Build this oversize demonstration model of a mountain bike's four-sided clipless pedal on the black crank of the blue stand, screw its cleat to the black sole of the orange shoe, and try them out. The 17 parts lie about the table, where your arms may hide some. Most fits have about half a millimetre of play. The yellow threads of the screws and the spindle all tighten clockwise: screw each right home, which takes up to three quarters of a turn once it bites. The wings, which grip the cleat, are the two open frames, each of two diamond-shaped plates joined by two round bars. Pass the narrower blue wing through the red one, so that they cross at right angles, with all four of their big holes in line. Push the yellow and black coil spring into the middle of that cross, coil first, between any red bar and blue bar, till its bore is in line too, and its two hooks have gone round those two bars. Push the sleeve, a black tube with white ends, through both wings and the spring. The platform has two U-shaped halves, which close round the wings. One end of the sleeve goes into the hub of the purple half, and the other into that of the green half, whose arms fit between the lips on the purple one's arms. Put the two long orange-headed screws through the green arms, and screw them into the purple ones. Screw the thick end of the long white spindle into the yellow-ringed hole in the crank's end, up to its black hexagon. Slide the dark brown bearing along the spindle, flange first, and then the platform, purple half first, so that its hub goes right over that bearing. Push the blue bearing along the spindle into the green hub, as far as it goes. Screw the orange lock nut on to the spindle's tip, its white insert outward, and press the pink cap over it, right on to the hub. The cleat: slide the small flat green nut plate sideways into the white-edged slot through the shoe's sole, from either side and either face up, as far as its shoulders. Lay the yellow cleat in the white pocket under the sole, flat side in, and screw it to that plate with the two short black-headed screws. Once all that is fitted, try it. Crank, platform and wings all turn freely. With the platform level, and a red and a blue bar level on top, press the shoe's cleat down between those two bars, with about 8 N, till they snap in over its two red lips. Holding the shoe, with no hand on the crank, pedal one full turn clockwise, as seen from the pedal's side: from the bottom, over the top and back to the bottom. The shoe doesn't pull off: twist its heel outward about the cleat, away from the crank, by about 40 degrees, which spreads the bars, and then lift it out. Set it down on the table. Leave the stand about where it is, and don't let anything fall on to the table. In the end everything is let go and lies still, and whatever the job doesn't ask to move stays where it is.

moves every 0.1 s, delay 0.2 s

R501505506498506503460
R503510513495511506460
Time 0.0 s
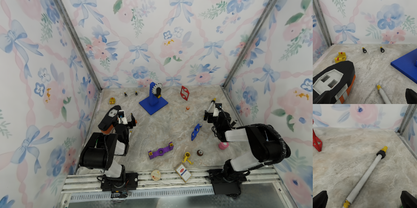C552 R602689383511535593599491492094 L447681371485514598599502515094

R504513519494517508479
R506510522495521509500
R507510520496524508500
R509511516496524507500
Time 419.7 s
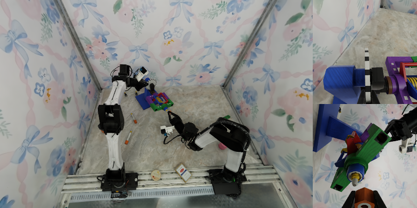C552 R522672370450495586468408476022 L486656419574551544551500414005

R499516501497500496490
R500516501497500497490
R499514500498500497490
R500509500
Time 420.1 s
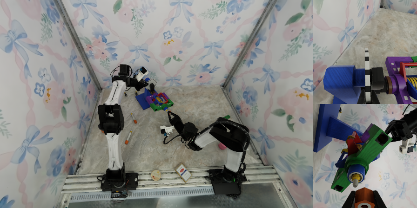C552 R522673370450496586467408477022 L486656419574551544551500414005

R500503500
hold
hold
R499500502500500500506
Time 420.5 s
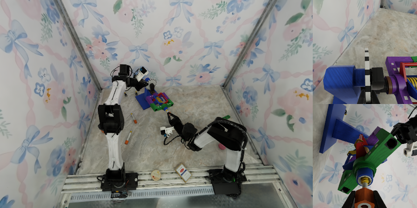C552 R522676371450499586465409478022 L486656419574551544551500414005

R498500504
R497499505
R497500507
R498501507
R498502508
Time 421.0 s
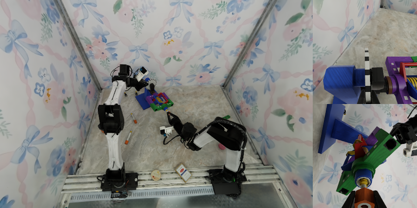C552 R521675371450498586466409478022 L486656419574551544551500414005

R499503506
R499503504
R500502502
R499502501
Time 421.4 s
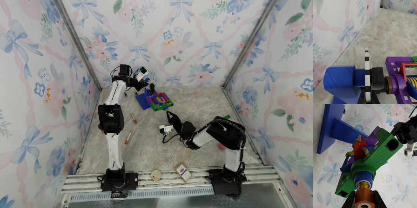C552 R520675373450498587466409478022 L486656419574551544551500414005

R500501501
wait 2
R499500503
R498500505
R497500507
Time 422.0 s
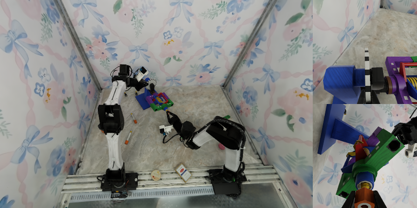C552 R520676373450499586465409478022 L486656419575550544551500414005

R497501506
R497501504
R499501501
hold
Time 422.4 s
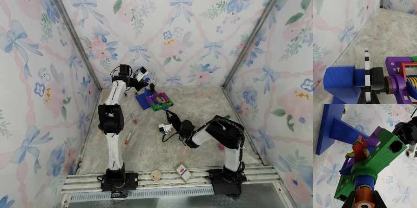C552 R519675375450498586465409478022 L486656419575550544551500414005

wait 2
R500501500489499520500
R500501500479498541500
R499501501470497558500
R499501501465496567500
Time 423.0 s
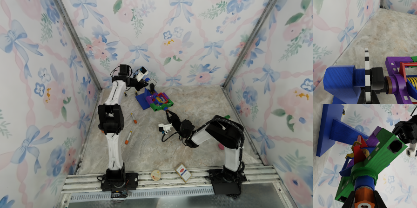C552 R519675376450498586473406482022 L486656419575550544551500414005

R499501501463496571500
R499502501461496574500
R500502501460496575500
R499503501460496575500
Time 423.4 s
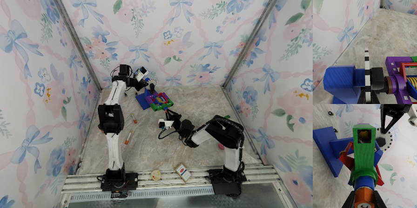C552 R519675376450497586530406515022 L486656419575550544551500414005

R499503501460496575500
R499503500460496575500
R499503500460496576500
R498503500460496576500
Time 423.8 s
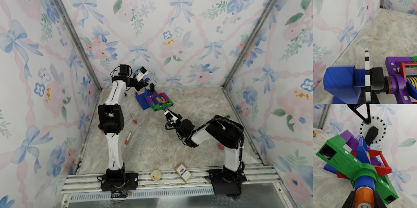C552 R519676376450497587580459544022 L486656419575550544551500414005

R498504500460495576500
R498504500460495575500
R498504499460495575500
R497504499460495575500
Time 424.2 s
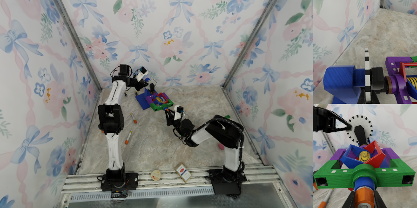C552 R518676377451496587580538547022 L486656419575550544551500414005

R497503499460495575500
R497503499460495575500
R497503499461495575500
R497502499461495575500
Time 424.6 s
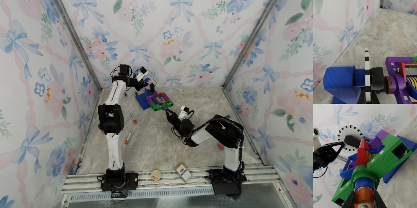C552 R518675377452497587530593520022 L486656419575550544551500414005

R497502498472496554500
R497502498482497534500
R497501498491498517500
R497501498495499509500
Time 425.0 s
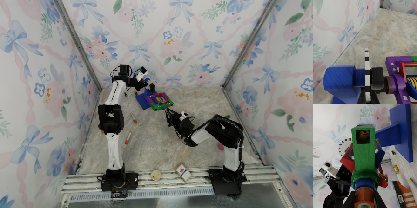C552 R518675377452498588470594486022 L486656419575550544551500414005

R497501498497499504500
R497501498
R499501499
hold
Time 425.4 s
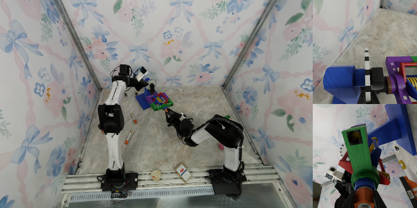C552 R518675377452498588460589480022 L486656419575550544551500414005

hold
hold
hold
R499501499500500499520
R499501499500500499520
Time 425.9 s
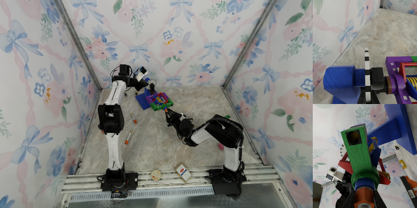C552 R518675377452498588459589479022 L486656419575550544551500414005

R499500499501500499514
R500497499
R500497500
R500496500
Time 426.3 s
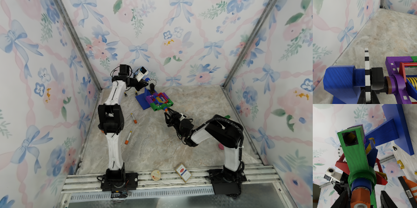C552 R518676377451500587460589478041 L486656419575550544551500414005

R500497500511501483500
R500497500520501465500
R501497500527502451500
R501498500531502444500
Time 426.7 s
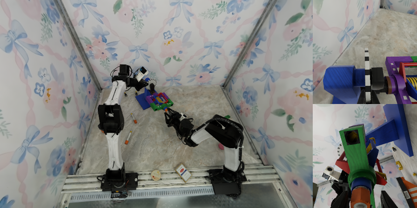C552 R518676377451500587467593482042 L486656419575550544551500414005

R501497500532503440500
R501498500533503438500
R501498501534503437500
R501498501534503436500
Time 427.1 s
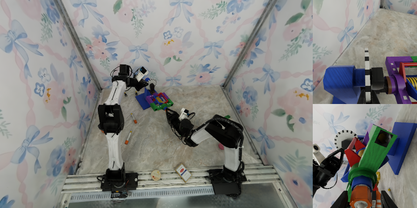C552 R518676377451499587518598511042 L486656419575550544551500414005

R501498501534503436500
R501498500534503436500
R501498501534503436500
R501498501534503436500
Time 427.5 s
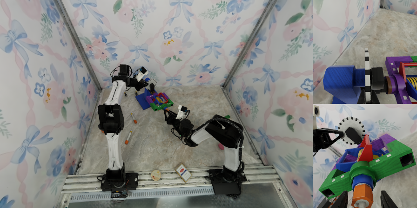C552 R518677377451498587568562539042 L486656419575550544551500414005

R501498500525502453500
R501498501516502471500
R501498501508501486500
R501498501504500494500
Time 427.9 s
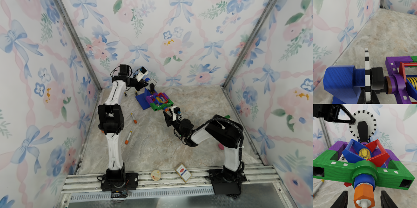C552 R518677377450498587587505550042 L486656419575550543551500414005

R501498501502500498500
R501498501
R501498501
R501498501
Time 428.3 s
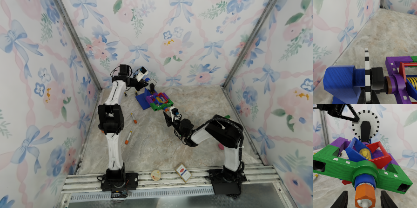C552 R518677377450498587587494550042 L486656419575550543551500414005

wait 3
R501496500
R501494501
R501494501
R501494500
R501494500
R501494501
R501494501
R501494500
R501494501
R501495501
R501498501
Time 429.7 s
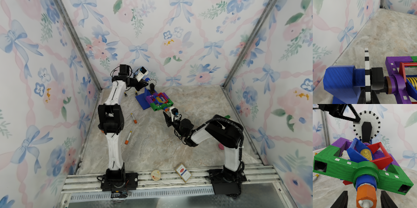C552 R518676377450498586586493550042 L486656419575550543551500414005

hold
hold
hold
hold
